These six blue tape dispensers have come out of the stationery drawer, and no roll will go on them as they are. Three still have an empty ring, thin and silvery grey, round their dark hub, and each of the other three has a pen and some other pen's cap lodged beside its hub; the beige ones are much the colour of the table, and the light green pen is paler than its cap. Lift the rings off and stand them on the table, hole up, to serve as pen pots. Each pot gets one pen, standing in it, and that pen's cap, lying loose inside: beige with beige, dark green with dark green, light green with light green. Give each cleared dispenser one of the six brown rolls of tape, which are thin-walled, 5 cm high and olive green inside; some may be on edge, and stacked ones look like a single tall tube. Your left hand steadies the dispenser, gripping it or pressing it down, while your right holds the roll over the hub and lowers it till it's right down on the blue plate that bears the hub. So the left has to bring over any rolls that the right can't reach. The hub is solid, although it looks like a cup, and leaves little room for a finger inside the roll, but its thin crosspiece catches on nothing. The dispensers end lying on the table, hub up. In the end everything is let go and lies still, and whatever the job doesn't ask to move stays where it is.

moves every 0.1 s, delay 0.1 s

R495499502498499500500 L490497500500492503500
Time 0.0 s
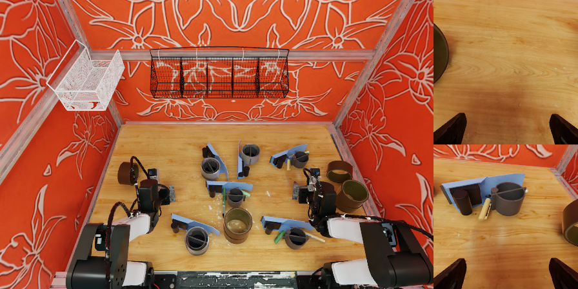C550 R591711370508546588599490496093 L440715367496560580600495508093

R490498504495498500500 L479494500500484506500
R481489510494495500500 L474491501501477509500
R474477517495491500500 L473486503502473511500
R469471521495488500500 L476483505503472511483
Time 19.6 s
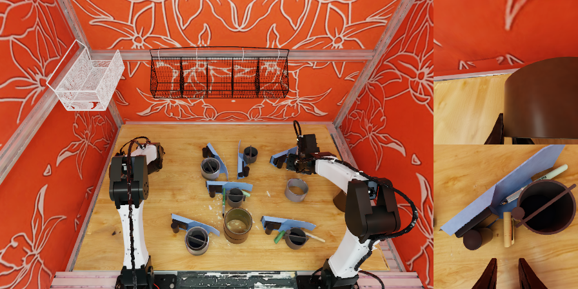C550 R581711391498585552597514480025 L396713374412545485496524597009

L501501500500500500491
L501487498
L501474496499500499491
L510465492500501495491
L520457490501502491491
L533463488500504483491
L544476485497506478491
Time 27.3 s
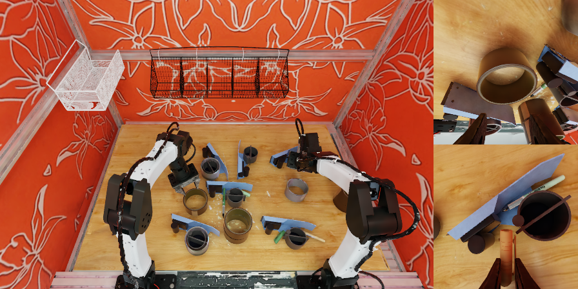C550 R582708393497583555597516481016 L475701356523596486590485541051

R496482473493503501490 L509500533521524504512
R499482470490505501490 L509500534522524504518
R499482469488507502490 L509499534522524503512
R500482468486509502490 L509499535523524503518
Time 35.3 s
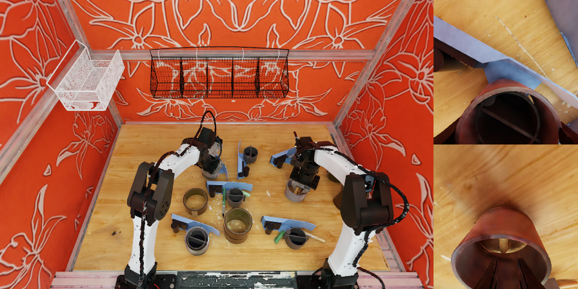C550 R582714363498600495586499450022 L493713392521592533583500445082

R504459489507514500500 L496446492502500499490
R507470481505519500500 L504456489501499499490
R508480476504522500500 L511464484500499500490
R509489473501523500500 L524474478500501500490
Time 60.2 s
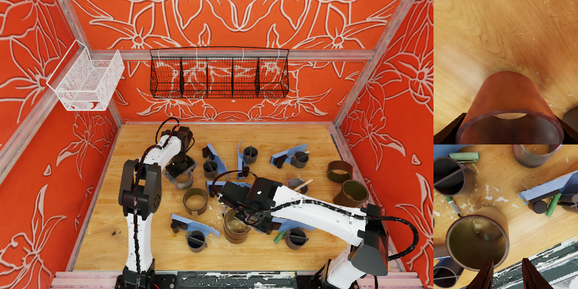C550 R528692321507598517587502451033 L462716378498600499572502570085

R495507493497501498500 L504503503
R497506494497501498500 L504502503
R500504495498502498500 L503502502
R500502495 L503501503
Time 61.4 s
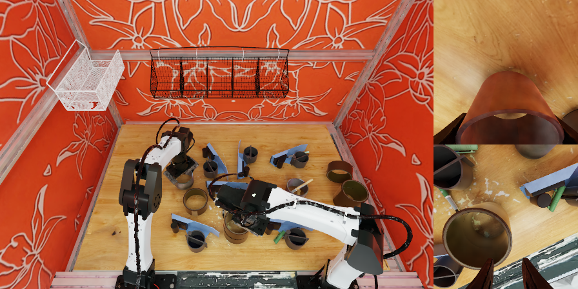C550 R526693319508599515587501450033 L463717379499600501571500570085

hold
hold
L500499500500500500514
L500499500500500500508
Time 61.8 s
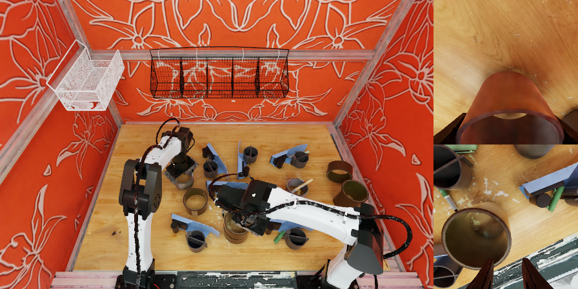C550 R526693319508599515587500450033 L463717379499600501571500570085

L500499500500500500507
hold
hold
hold
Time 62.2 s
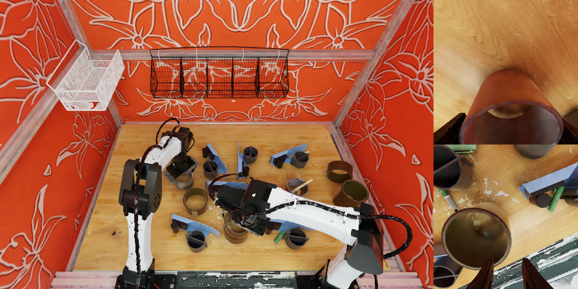C550 R526693319508599515587500450033 L463717379499600501571500570091

L504487493
L507476487499499500500
L511462484501499499500
L513449485503499498500
L510446482505497495500
L506453477504495493500
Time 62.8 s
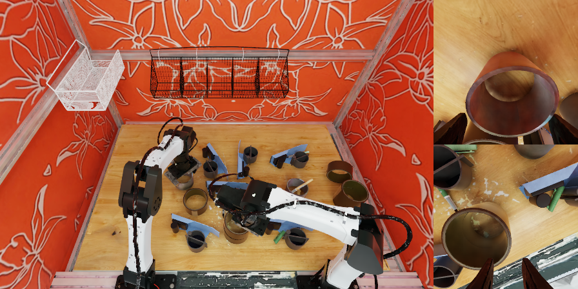C550 R526693319508599515587500450033 L466710375500600500571500571091

R499500500 L499469463499491491500
R498500501 L495484453494489489500
R498500501 L494492458493490491500
R500505502501500502500 L491494461493488489500
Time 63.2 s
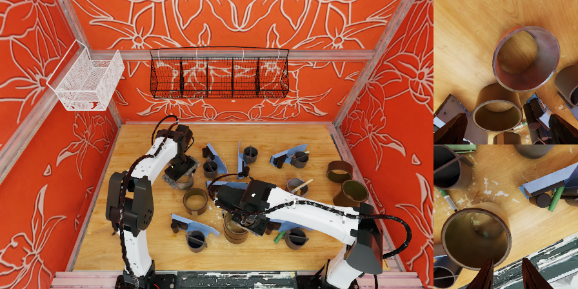C550 R526694319509599515587500450033 L467702366508600500565495576091

R502511503 L491495461494487488500
R503512503 L493495465495488489500
R503512503 L494496465495488488500
R502511504 L494499465494487487500
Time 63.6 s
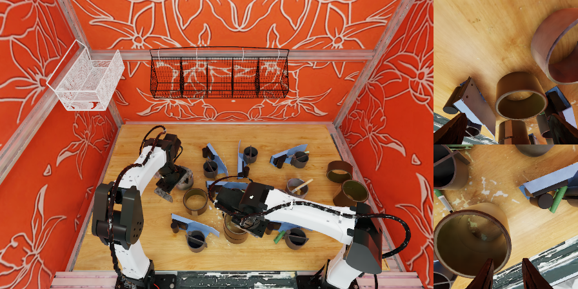C550 R526697320509598515587499451033 L462701353518598494554495584091

R503510503 L494502467494489489500
R503509502 L494503468495489489500
R503506502 L497503471496490490500
R503506502 L496504470496490491500
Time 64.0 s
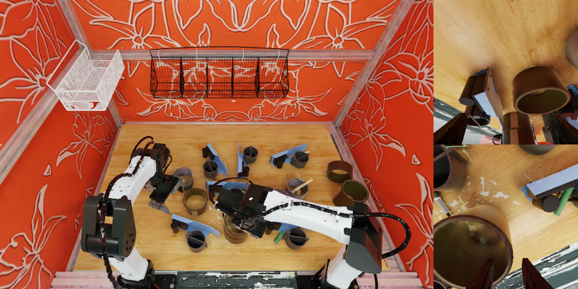C550 R527701320509598515587500451033 L459703343527596489544498590091

R504504502 L498502478497492492500
R503503502500500501500 L500503483498494494500
R504502501 L501504486499496495500
R504502501 L501505487499497496500
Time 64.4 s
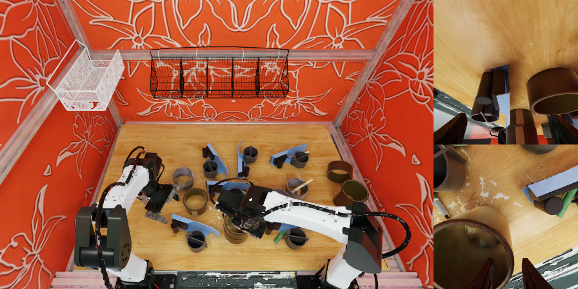C550 R527702320509599515587500450033 L458705336534593487536500593091

R504502500 L501504489499497497500
R504503500 L501503491500497497500
R505503499 L501503491500498497500
R505503500 L501503491500498497500
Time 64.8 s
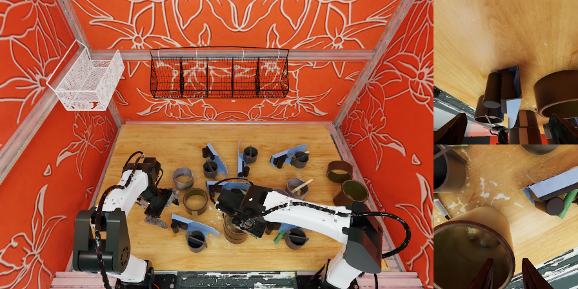C550 R527703321508599515587500450033 L458707333535593486535501594091

R505503500 L501503491499498497500
R504502500 L501502493500498498500
R504502500 L501500495
R504501499 L501499497
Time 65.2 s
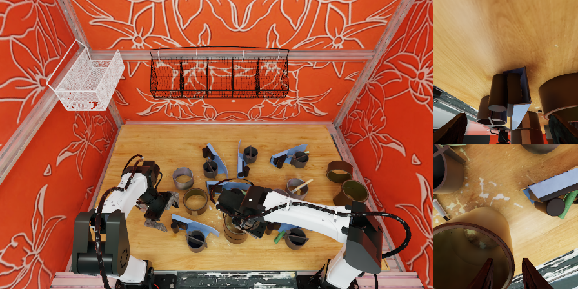C550 R527703321508599515587500450033 L457709331536592485534502594091

R504501499 L501499497
R504500500 L501499497
R502498500 L501499496
R501497500 L501498497
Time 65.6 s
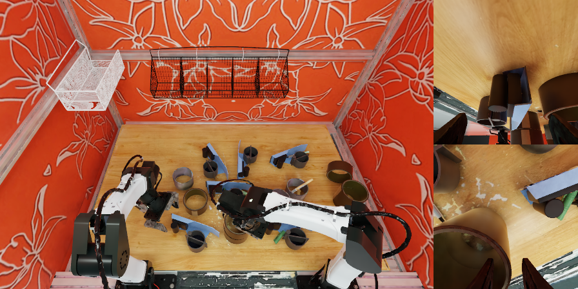C550 R528704321509599514587499450033 L458709330537592486533501594091

R500497500 L501499498
hold
hold
hold
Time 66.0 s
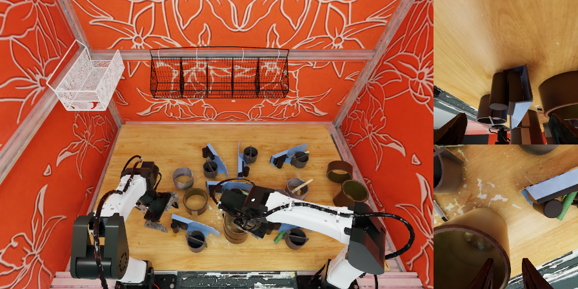C550 R528703321508599515587501451033 L458708330538592487532500595091

R500500500500500499468
R500501500500500499468
R500500500500500499488
R500501500500500499494
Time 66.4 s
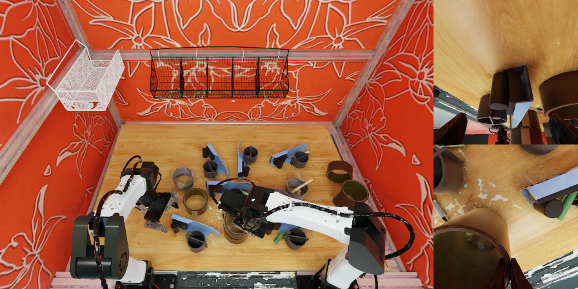C550 R528703321508599515587501451007 L458708330538592487532500595091

R500501500500500499494
R499501500500500500494
R502491499 L502507502501500499500
R505482498 L505514504502499499500
R503473498 L507518503
R499466499501501502494 L508517504
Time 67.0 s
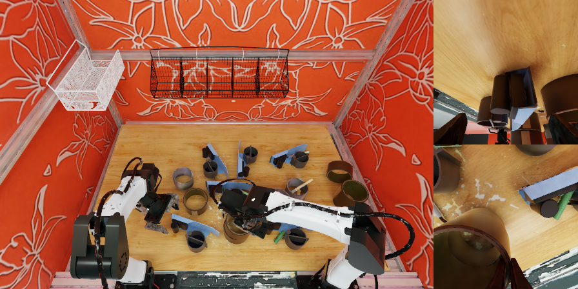C550 R529701320509599514587499451007 L458712329538591487531501595091

R491466497502500504494 L508515505
R486470494502500504494 L508514505
R478478490501498503494 L507513503501501500500
R472484488501498502494 L507512500499501500500
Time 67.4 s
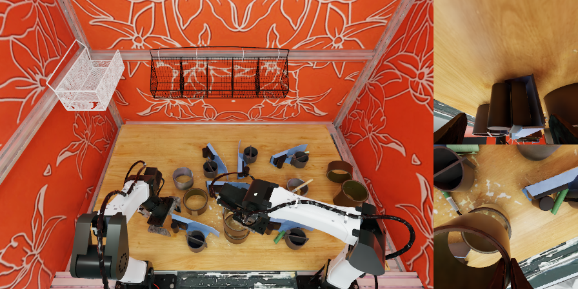C550 R526693320505599516587503452007 L460715329538592488531499595091

R466492488500497500494 L505509501
R463498487499496499494 L504506502
R461499487499496499494 L503504503
R460499486500496499494 L502503502
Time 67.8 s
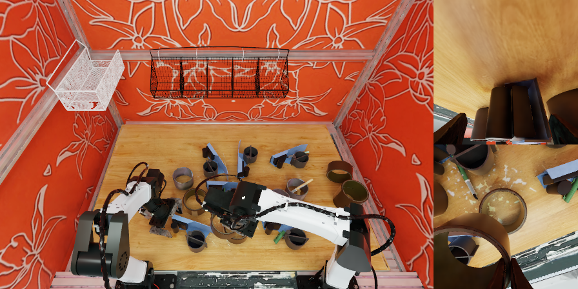C550 R513690316503599517591504458007 L461717329538592488531500595091

R461500486500496500494 L502503501
R463501486500496499494 L502503501
R476502491 L502503501
R479505493 L502502501500501500460
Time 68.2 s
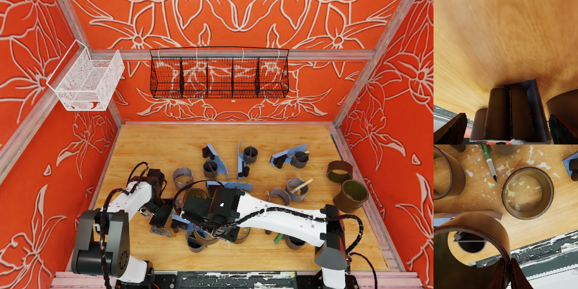C550 R501690313501599517593505463007 L461717329538591487531500595091

R482507493499500498494 L501500501500501500460
R480509493500499499494 L500500500500500500460
R485508494 L500500500500500500460
R489509495500500499494 L500500500500500500460
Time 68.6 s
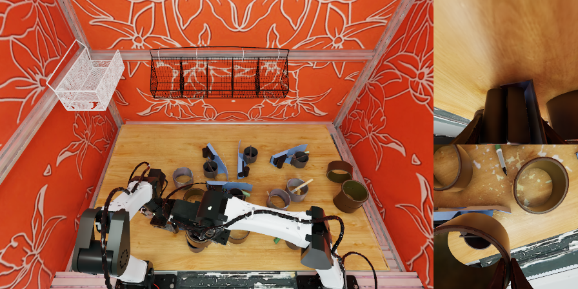C550 R496692311503599517594503465007 L461718329538591487532500595053

R490509497 L500499500500500500460
R489510497500501499494
R490511497 L500499500
R490511496
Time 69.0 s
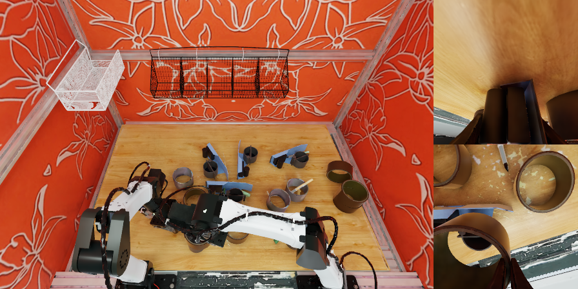C550 R494694311505599516594501465007 L461718329538591487532500595053

R491510496500500499494
R491510496
R491509497
R492507498
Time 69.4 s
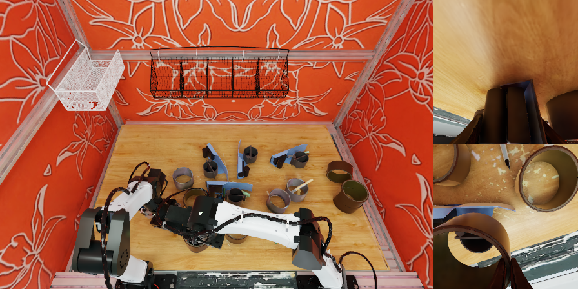C550 R493696311506599516594500466007 L461718329538591487532500595053

R493504498
R493503498
R493503498
R494503498
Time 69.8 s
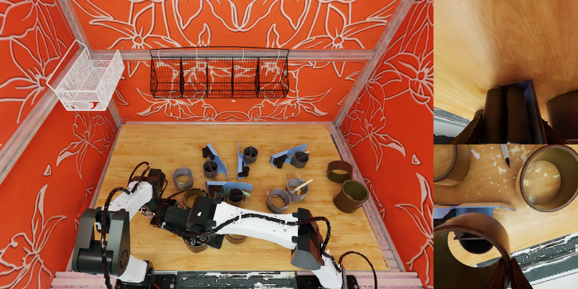C550 R493697310506599516594500466007 L461718329538591487532500595053

R495503498
R497502499
hold
hold
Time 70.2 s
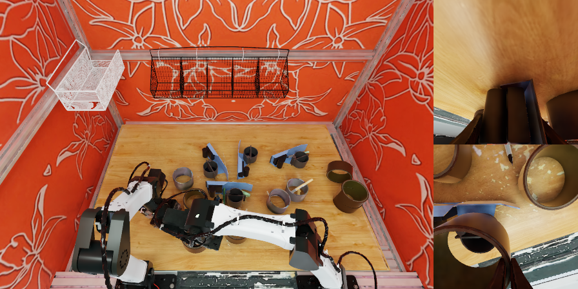C550 R492698310506599516594500465007 L461718329538591487532500595053

hold
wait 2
R496508501500499501494
R492518502500499503494
R495527502
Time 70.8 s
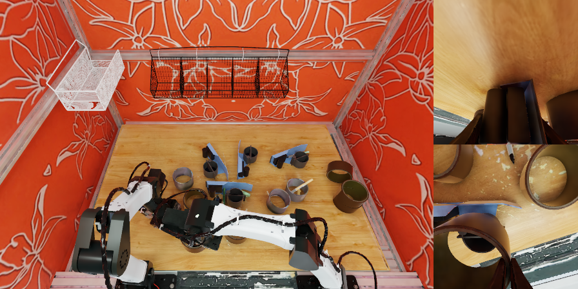C550 R490699310504599517594503465007 L461718329538591487532500595053

R500531500
R501525500
R499517501500499501494
R499512500
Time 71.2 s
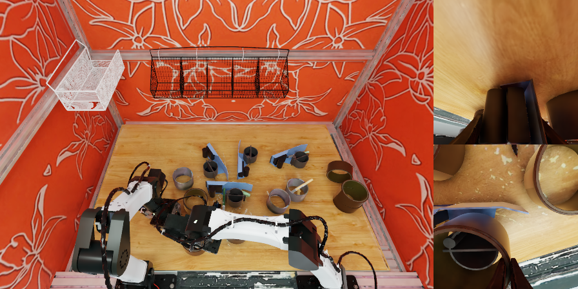C550 R490708310505599516594501465007 L461718329538591487532500595053

R501510500
R505512499
R505509499
R505507499
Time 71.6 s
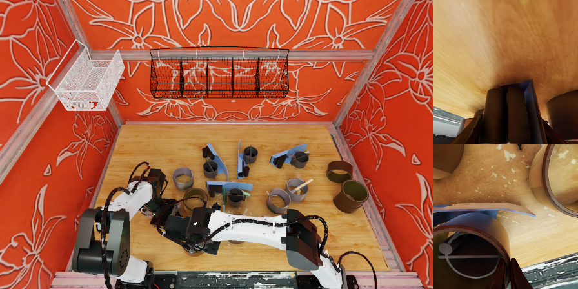C550 R490711310504599516594502465007 L461718329538591487532500595053

R506507499499499499494
R508508499499499498494
R507506499
R506503499
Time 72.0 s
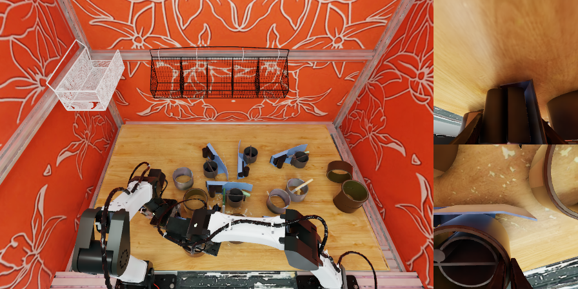C550 R490713310505599516594501465007 L461718329538591487532501595053

R506502499
R506502499
R507502499
R506502499
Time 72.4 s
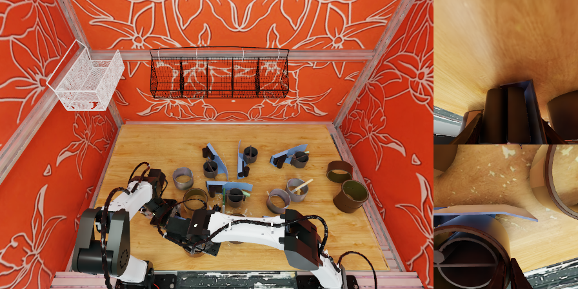C550 R491714310505599516594501465007 L461718329538591487532501595053

R505500499
R502497500
R501497500
R501497500
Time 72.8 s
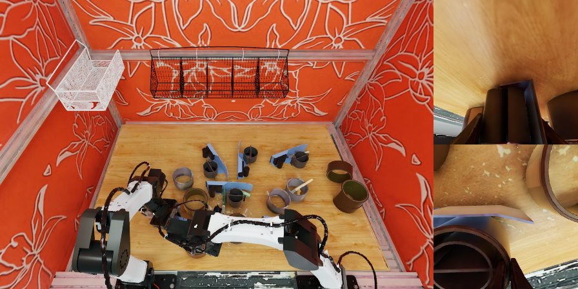C550 R492715310506599516594500465007 L461718329538592487532501595053

R501496500
R501496500
R500496500
R500497500
R500497500
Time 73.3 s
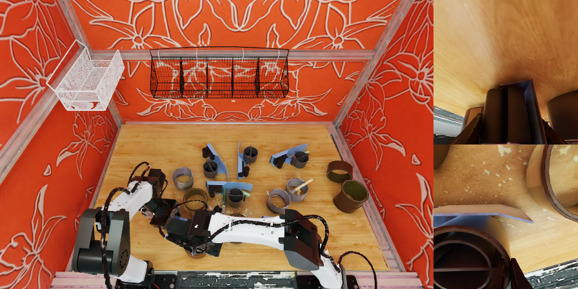C550 R492714310506599516594500466007 L461718329538592487532501595053

hold
hold
hold
hold
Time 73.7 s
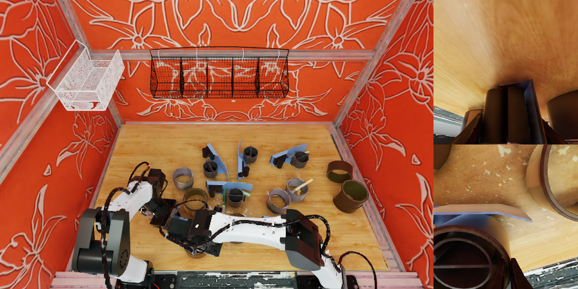C550 R492714309505599516594500466007 L461718329538592487532501595053

R500504501
R500508501
R500507500
R498505500
R498504500500500500514 L500500500500500500536
R498504501500500500509 L500500500500500500536
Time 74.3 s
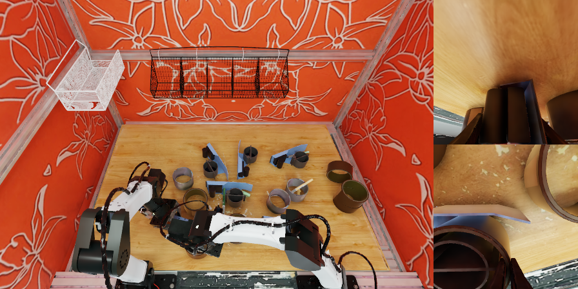C550 R492715309506599515594500466008 L461718329538591487532501595055

R499504501500500500507 L500500500500500500531
R499504500 L499502499
R500504500 L498502499
R500503500 L498502499
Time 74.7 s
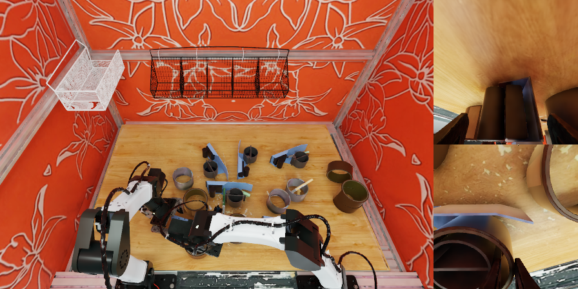C550 R492715309505599516594501466016 L462717329539591487532500595088

R501503500 L499502499
R504489499 L496495496498501501500
R507474498500500497500 L493488493497502501500
R507469499 L492486492497502501500
R503458503502498502500 L489481495
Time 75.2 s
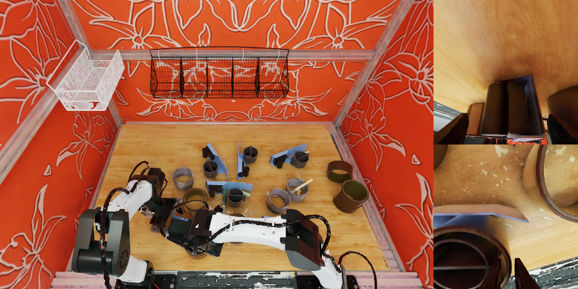C550 R492713309506599515594500466016 L461715329539591486532501595088

R504454507503496504500 L488478496498501501500
R508459516505489505500 L489474502499500501500
R511465525508483506500 L492473505501500501500
R518477533511478504500 L495482502
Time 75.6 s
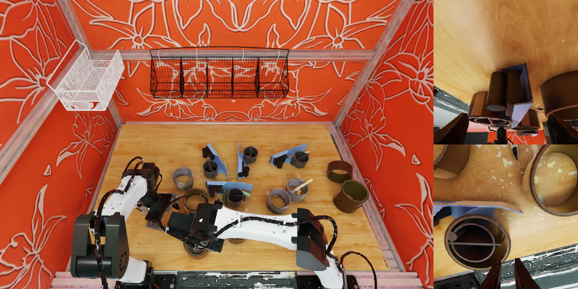C550 R494701311500599517596504474016 L459707331540591487532499595088

R522488536513475501500 L496491497
R518494535514473501500 L496498494
R514495534514472502500 L496500495
R512494533514471503506 L497500497
